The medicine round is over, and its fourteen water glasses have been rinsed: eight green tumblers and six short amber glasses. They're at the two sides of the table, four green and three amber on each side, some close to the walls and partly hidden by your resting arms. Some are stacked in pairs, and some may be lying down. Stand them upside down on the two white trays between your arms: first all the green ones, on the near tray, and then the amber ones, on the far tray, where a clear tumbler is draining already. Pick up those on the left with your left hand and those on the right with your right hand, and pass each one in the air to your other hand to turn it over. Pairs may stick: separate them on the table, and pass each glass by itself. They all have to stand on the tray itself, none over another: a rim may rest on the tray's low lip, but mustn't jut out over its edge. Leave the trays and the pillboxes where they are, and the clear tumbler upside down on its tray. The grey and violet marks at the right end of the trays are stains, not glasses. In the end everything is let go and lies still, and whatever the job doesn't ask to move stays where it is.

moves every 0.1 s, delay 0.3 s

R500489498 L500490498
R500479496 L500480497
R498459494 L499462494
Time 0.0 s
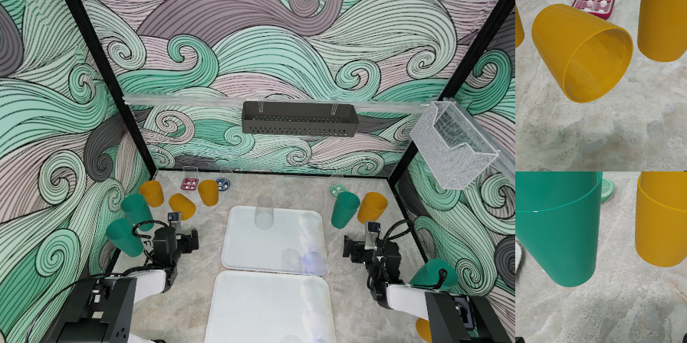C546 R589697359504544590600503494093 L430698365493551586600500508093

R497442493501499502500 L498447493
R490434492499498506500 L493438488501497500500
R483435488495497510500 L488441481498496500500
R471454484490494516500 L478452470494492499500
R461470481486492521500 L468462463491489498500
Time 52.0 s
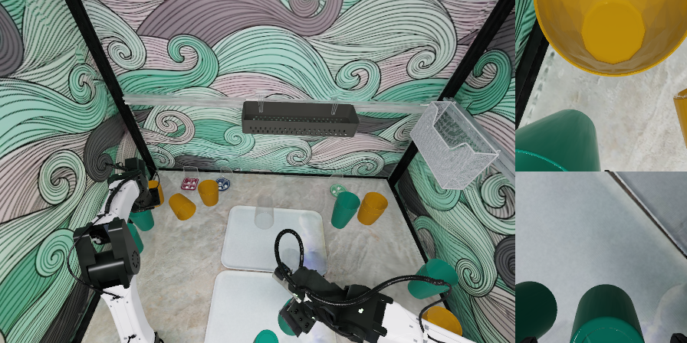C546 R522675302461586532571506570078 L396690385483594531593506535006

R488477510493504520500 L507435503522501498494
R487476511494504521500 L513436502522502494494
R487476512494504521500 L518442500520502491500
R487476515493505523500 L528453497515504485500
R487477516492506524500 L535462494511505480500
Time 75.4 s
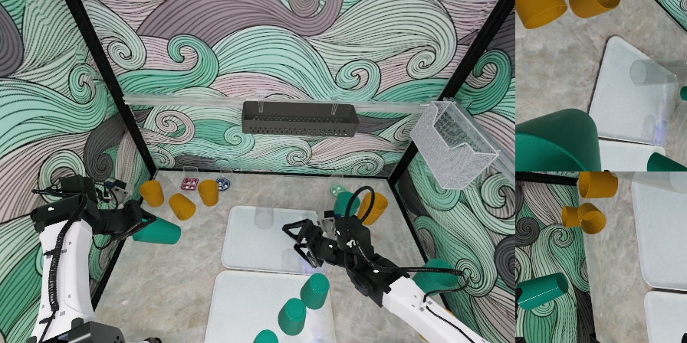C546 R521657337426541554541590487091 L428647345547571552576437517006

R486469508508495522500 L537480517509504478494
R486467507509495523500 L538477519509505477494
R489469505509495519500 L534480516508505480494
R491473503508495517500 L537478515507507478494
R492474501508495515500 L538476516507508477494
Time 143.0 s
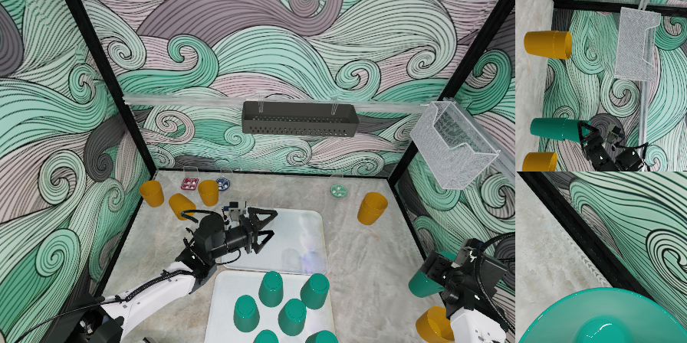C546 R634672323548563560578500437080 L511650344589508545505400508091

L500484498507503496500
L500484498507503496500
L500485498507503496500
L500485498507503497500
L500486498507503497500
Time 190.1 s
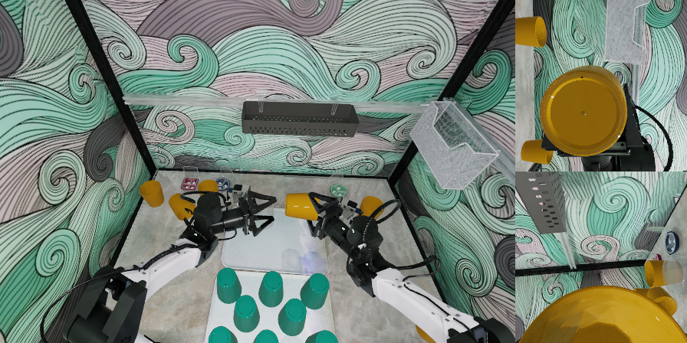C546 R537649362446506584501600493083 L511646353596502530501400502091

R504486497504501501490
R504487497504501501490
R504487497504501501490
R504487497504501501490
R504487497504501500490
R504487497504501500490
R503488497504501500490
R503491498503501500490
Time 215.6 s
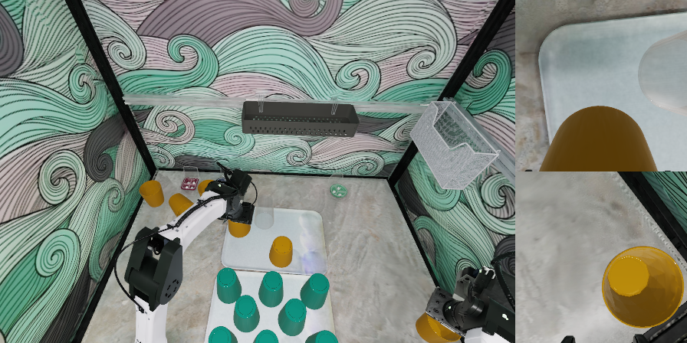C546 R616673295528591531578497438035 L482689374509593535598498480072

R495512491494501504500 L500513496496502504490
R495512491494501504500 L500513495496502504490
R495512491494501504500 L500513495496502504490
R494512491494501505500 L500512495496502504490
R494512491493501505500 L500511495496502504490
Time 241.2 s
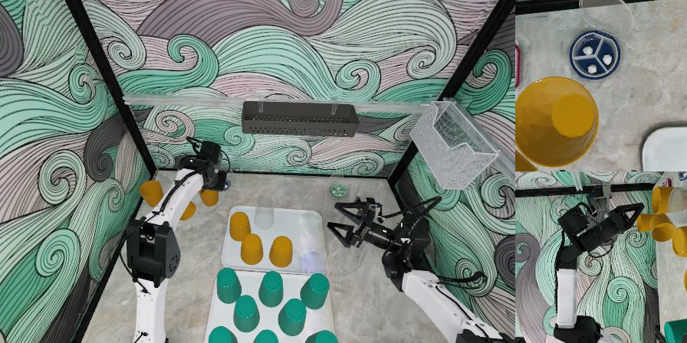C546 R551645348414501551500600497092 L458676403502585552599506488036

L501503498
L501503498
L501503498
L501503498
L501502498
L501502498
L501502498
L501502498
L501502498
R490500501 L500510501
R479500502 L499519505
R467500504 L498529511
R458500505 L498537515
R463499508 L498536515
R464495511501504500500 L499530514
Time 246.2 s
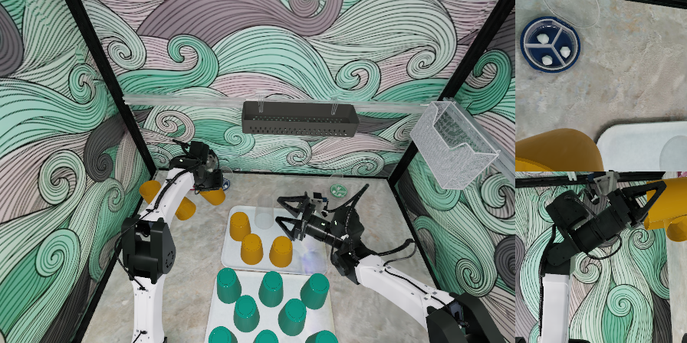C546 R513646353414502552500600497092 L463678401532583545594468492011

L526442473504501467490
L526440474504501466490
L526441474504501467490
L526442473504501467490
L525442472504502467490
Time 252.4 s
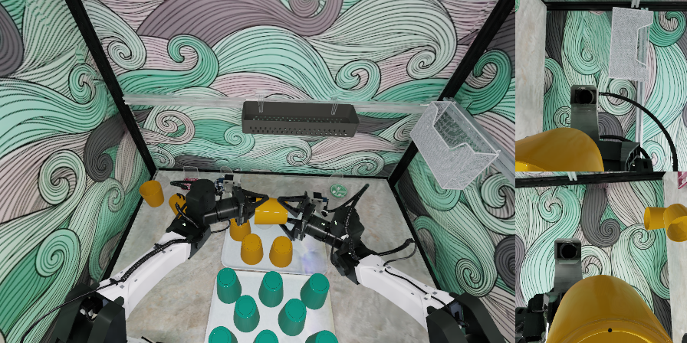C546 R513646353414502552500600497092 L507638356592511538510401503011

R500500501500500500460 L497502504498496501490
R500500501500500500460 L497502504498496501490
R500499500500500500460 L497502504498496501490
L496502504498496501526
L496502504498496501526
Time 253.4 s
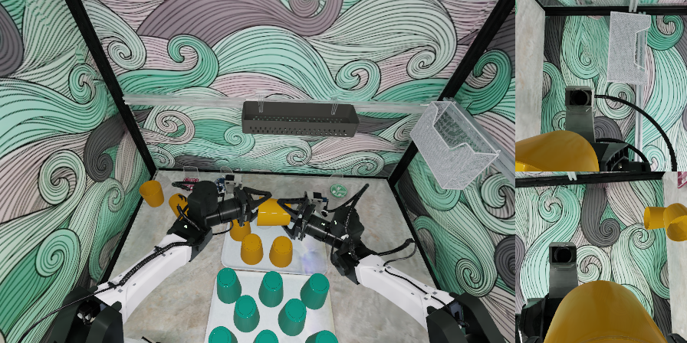C546 R513646353414502551500600497074 L508637356591510541510401502035

R525506505503498489490 L455510500498500506500
R520506503503497487490 L456514501497501509500
R515503503504496485490 L459521503496502513500
R513504504505495483490 L461524506496503517500
R513507505504495482490 L461520509497503518500
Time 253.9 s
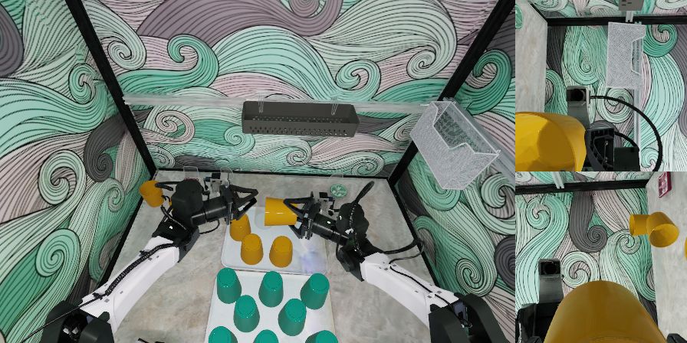C546 R519650356415510552507600494074 L496635357589511545512401501035

R514512506503495481490 L460520512498503520500
R515519507501496481490 L460529512495503521500
R514524508500496481490 L462534511493503520500
R515527508499496480490 L462535509493503520500
R515525508499496480490 L460534509493503520500
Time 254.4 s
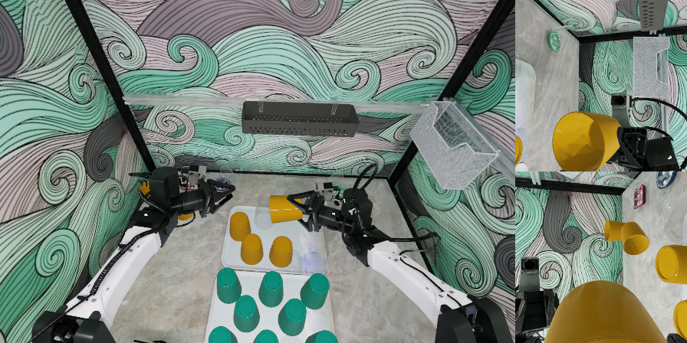C546 R523650360417523551527596500074 L480637363584526548530405498035

R516522509500497481490 L461531509494502520500
R517522509500498481490 L458530510494502520500
R518523509500498480490 L457531509494501521500
R518522509500498480490 L457530509494501520500
R519521509500498480490 L456531509494501520500
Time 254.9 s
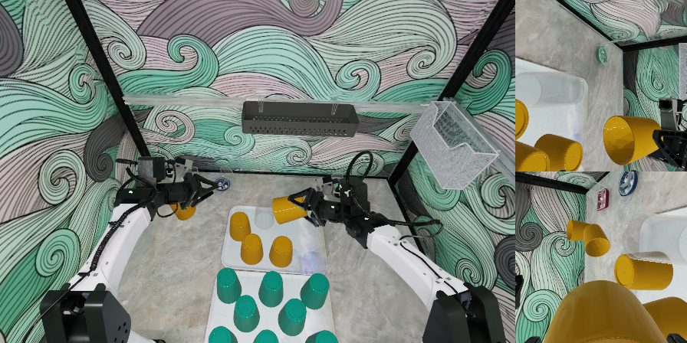C546 R527656365423541548548588502074 L465643370575545548552414499035

R520521509500498480490 L456531509493501520500
R519521509500498481490 L457530509493500519500
R520522509499498481490 L456530509493500519500
R520522509499498480490 L454529508493500520500
R520521509499498481490 L455528509494500519500
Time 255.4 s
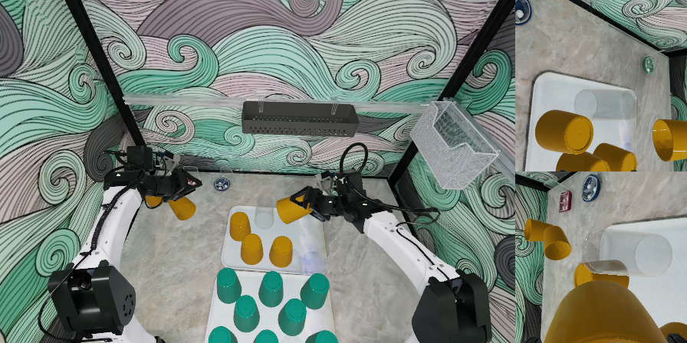C546 R532662370434558547568573505074 L448649378560562550573431498035

R521520509499499480490 L454529509494500519500
R521520509499499480490 L453530509493500519500
R520520508499499481490 L455529509493500519500
R519520508499498481490 L453529509493499519500
R519521508499498480490 L453530508493499519500
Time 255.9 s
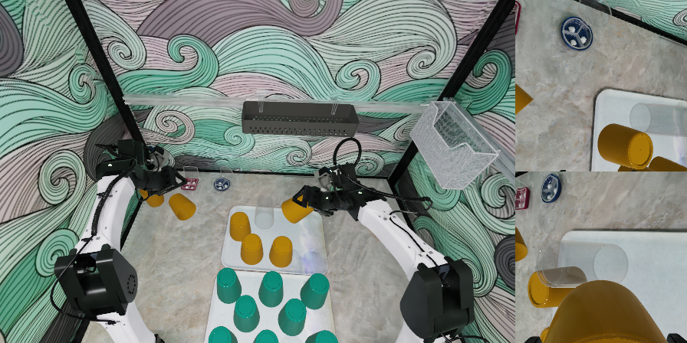C546 R536667375447570547582558507074 L435653384545573552586448499035

R519520508499498481490 L454529508493499518500
R519520508499498480490 L453531510493499519500
R518520507498498480490 L453533511493499519500
R516519507498498481490 L456533511493499519500
R516523506498498480490 L457536514494499519500
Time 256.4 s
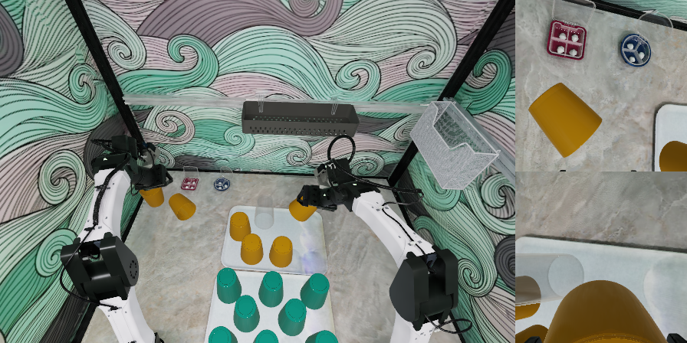C546 R543672381463580548592538508074 L419659391525580554595470500035

R516527506498498478490 L459537517495499519500
R515524504498498481490 L465533516496499516500
R512528501498498484490 L472529513497499512500
R509528498498499488490 L479524510497499509500
R507528497499499491490 L484522508497499507500
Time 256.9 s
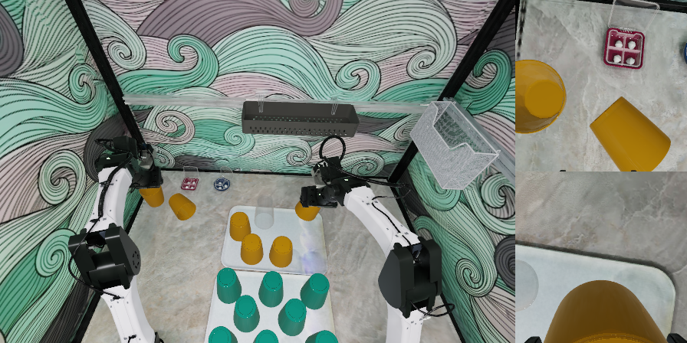C546 R547680386483587547599513511074 L406668398504585553600495502035

R505530496498499493490 L488524506496499505500
R505529496498499494490 L490527504495500504500
R504524497498500496490 L492526502494500502500
R503521497498500497490 L494526499494500501500
R502521497498500498490 L495526498493500500500
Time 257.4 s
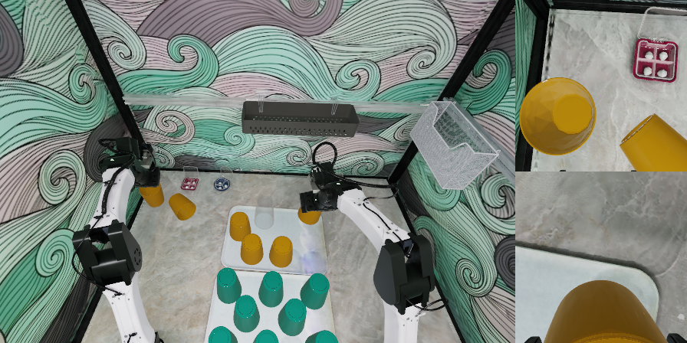C546 R549687386491588547599503512074 L401670402495583555600504503035

R502522496497500498490 L496524497494500499500
R502523495497500498490 L496524497494500499500
R502521495497500498490 L496524497494500499500
R502518494497500498490 L497524496493500499500
R502514494497500498490 L497523496493500499500
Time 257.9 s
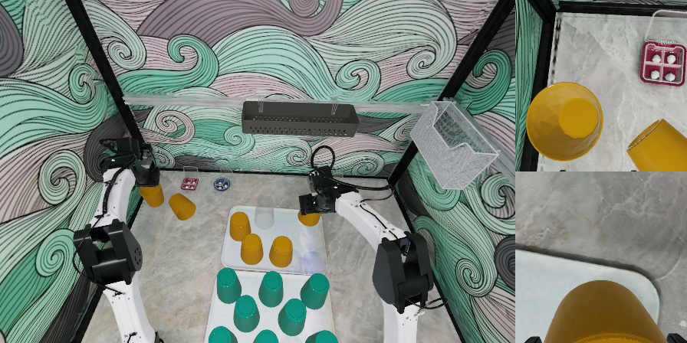C546 R550690386493587548599502512074 L400670402493583556600506504035

R503513494497500498490 L497523496493500499500
R503513494496500498490 L497523496493501498500
R503513493496500498490 L497523496493501498500
R503513493496500498490 L497523496493500499500
R503513493496500499490 L498523496493500499500
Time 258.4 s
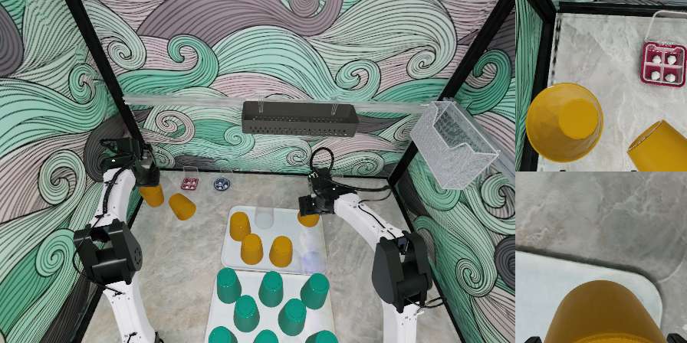C546 R549692387493587548599501512074 L400671403493583556600506504035

R503512493496500499490 L497523496493500499500
R503512493496500499490 L497523496493500498500
R503513493496500499490 L497522496493500498500
R503512493496500499490 L497522496493500498500
R503512493496500499490 L497523496493500499500
R503513493496500499490 L497522496493500499500
R503513493496500499490 L497522496493500499500
R503512493496500499490 L497522496493500498500
R503512493496500499490 L497522496493500498500
R503512493496500499490 L497522496494500498500
R503512493496500499490 L497522496493500499500
R503513493496500499490 L497522496493500499500
R503512494497500499490 L497522496493500499500
R502509495 L497521496494500498500
R501506497 L497521496494500498500
R501504498 L498519496494501499500
R501504498 L499517496494501499500
R501504498 L499516496495501499500
R501504498 L498516496495500499500
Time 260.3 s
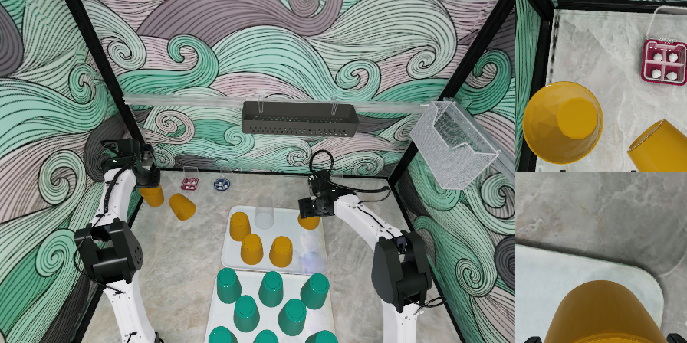C546 R550694385494588546599501512074 L400672403493583555600506503035

R501503498 L499515496495500499500
R501503498 L499515496495500499500
R501502499 L498515496495500499500
R501507499 L498525499495500499500
R501511500 L498536502495500498500
R502514501 L497547511495500498500
R502514502 L496555519494500498500
R502511502 L496547518495500499500
R502507501 L496538517
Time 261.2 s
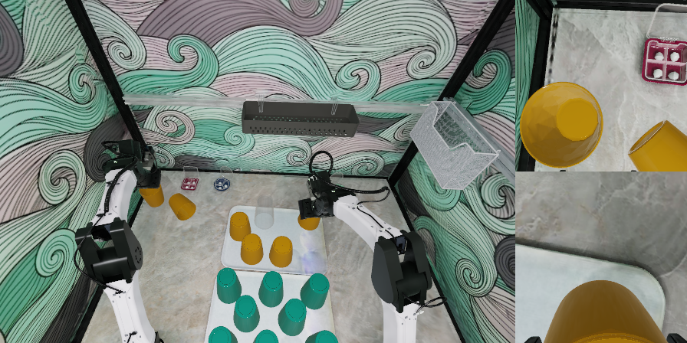C546 R550695385494588546599501512074 L400675403493584555600506503035

R502504500 L497526515
R502503500499500500514 L497523517
R502503499499500500514 L498529516
R503503499499500500513 L499533513500500499491
R503503499 L499534512499500499491
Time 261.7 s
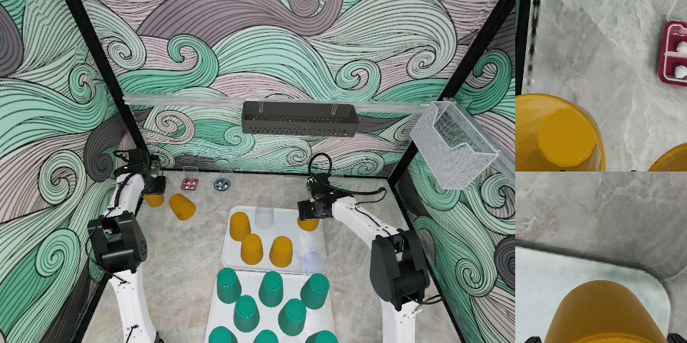C546 R550698386494588546599501512074 L399691409494586550600505503035

R503492497 L500526508499500499481
R503482496 L501519504498500499485
R502467494498500501500 L502513501498500499488
R501453493499500502500 L502512500498500499494
R500450492499500503500 L502512500498500499494
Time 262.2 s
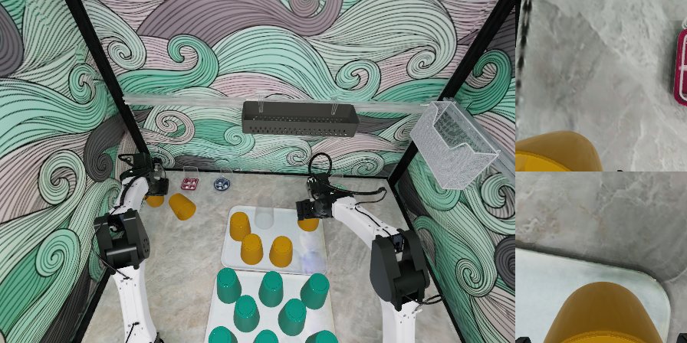C546 R550698386494588546599501512086 L398698413494585552600506503014

R495450484498501511500 L502511500498500499492
R490450477497502518500 L503510500
R485455473496503524500 L504500498500500497487
R480459472496503528500 L505489496502501496490
R482470473496503527500 L506475493506501495490
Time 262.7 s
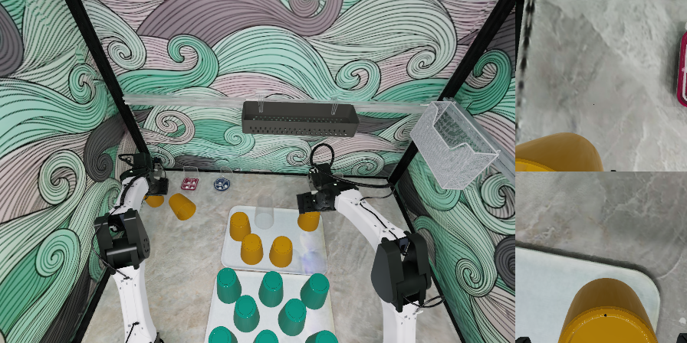C546 R548685385489588546599506513086 L398698413493585552600507503013

R484477477495503525500 L507461491509501494490
R485478483497503523500 L507451490511501494490
R485475486498503522500 L507438495514501494490
R486473486499503522500 L505434495515500494490
R487471487500503522500 L505435493514500493490
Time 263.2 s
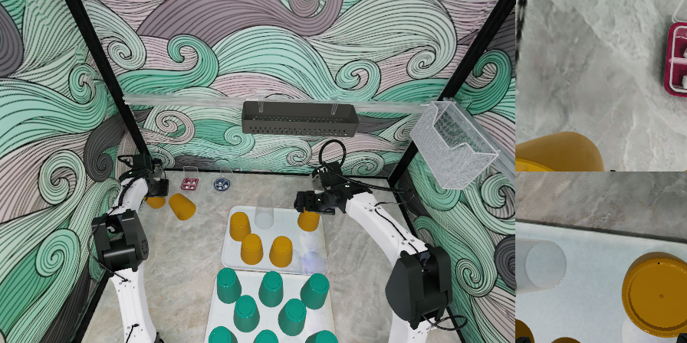C546 R540676377466583544594533509086 L400695410497584554600503502013

R491474490501502518500 L503452493511500494490
R490474491500502518500 L509458490508500490490
R489474490500502519500 L516462486506501487490
R488473487500502520500 L523459483506501484490
R492475490500502516500 L518466484504501487490
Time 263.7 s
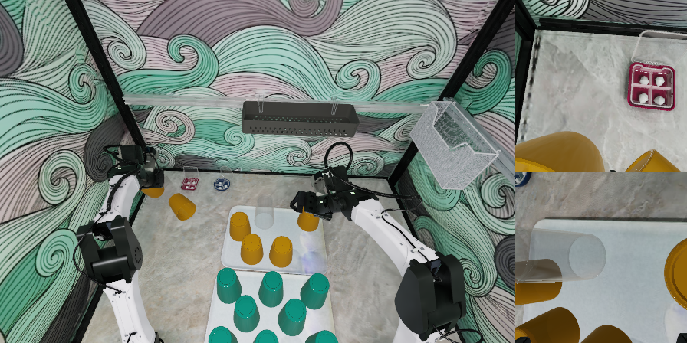C546 R536673373452576543586550506086 L403676409502576564600497501013

R490471490501502518500 L525468483503502484490
R487470489501502521500 L532473482500503481490
R488473486500502520500 L533479481499503481490
R486469486500502522500 L538479479498504479490
R483465486501502524500 L543478477497504477490
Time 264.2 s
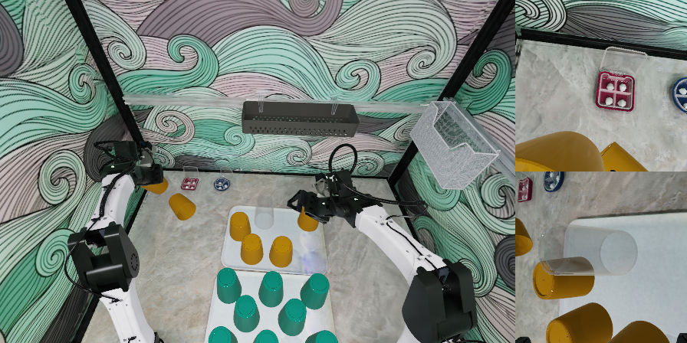C546 R532669370441568544576565503086 L409666405513572568598483500013

R485468487501501522500 L541479480498505479490
R484467487501501523500 L545478480497505478490
R481465486501501524500 L546477478497505477490
R483468485501500521500 L540480480497504479490
R482465485502500523506 L543479478497505478490
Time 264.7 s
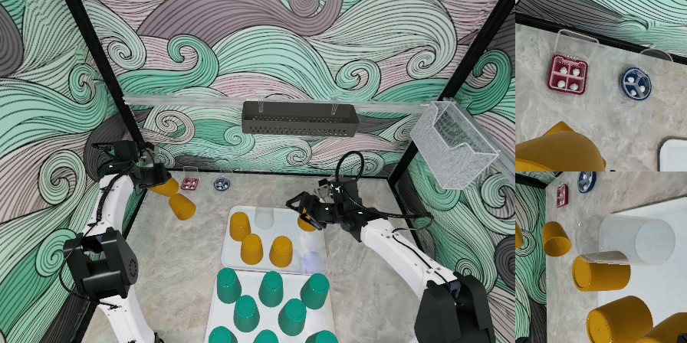C546 R528664366430554547560580498086 L420661399530570565592462499012

R482462485502500524506 L545477478497505477490
R484466486502500521500 L540478480498505479490
R483464485502500522500 L542476480498505478490
R483462484503501524500 L543473480499505476490
R486465485503501522500 L538475483499505479490
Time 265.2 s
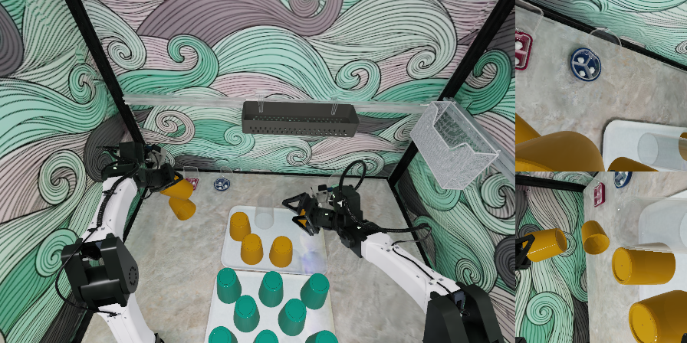C546 R522660361420536548538592495091 L435657392549564559580440499012

R487464486503501521500 L541473483500505478490
R489462488503502521500 L543471483500505477490
R492465489504502518500 L538474483500505479490
R494468490504501516500 L539470483501505478490
R497470493504502514500 L540468483501505476490
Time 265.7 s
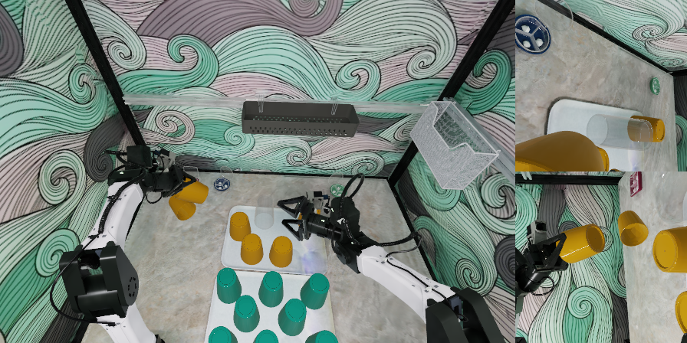C546 R516655357415520549519598493091 L447654387563556555566425501012

R498474494503502511500 L536471484501505479490
R499479494503501508500 L539469484501506478490
R501482496503501506500 L540468484501506477490
R502485496503501504500 L534471484501505479490
R503487496502501503500 L536469483501506479490
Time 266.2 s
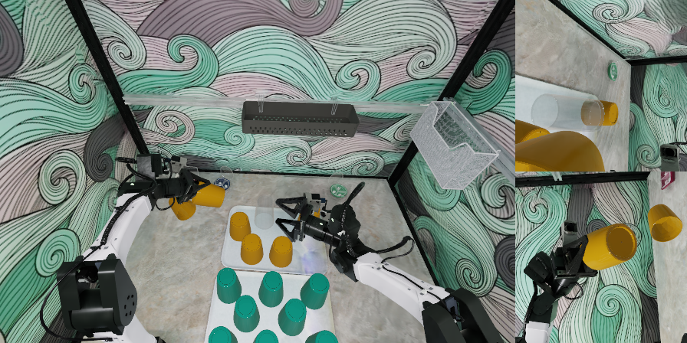C546 R513650355414507551505600494091 L460649380575542550547412503012

R502489496502500502500 L537467483502505478490
R502489496502500502500 L536468483502505479490
R502489495503500502500 L535469482502505482490
R502489495503500502500 L530469485503504485490
R502489496503500502500 L525471486504503488490
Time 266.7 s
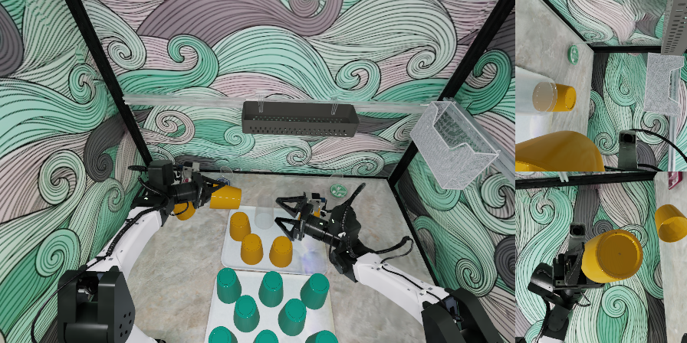C546 R513649355414505551503600495091 L474646374585526546526404507012

R502489496502500502500 L520476488504502490490
R502489496502500502500 L515479491504501492490
R502489496502500502500 L509483494503500494490
R502489496502500502500 L507485494503500496490
R502489496502500502500 L506486494504500497490
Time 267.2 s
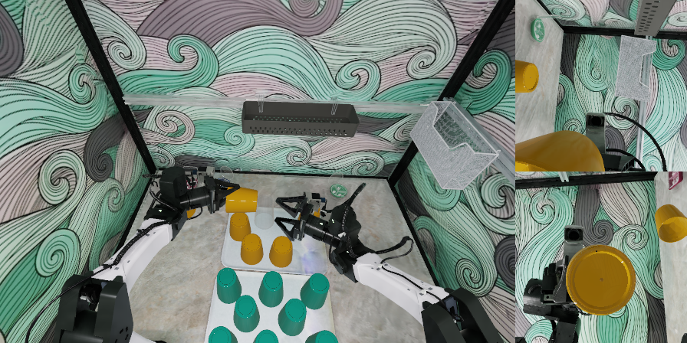C546 R513649355414505551502600495091 L486641369590513542510401508012

R502490496502500502500 L507487492504500498490
R501493497 L508488492503500498490
R501497498 L508488492503500498490
L507489493503500498490
L504490495503499498490
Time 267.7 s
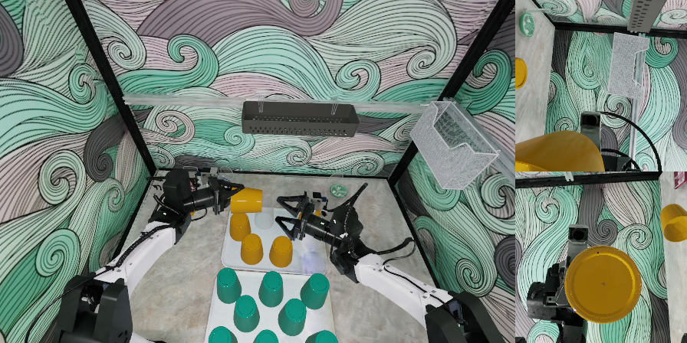C546 R513646354414503551501600496091 L489640367590511542508401508012

L501490496503499499490
L499490497503500499490
L499489496504500499490
L499489496504500499490
L500489496504500499490
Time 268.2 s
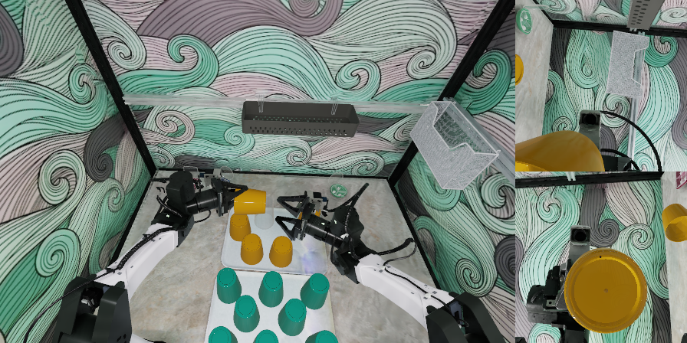C546 R513646354414503551501600496091 L491640366590510542507401509012

L499489496504500499490
L499490496504500499490
L500490496503501499490
L500490496503501499490
L500490496503500499490
L500490496503500499490
L500490496503501499490
L500490496503501499490
L500490496503501499490
L500490496503501499490
L500490496503501499490
L500490496503501499490
L500490496503501499490
L500491496503501499490
L500494498
L500498499
hold
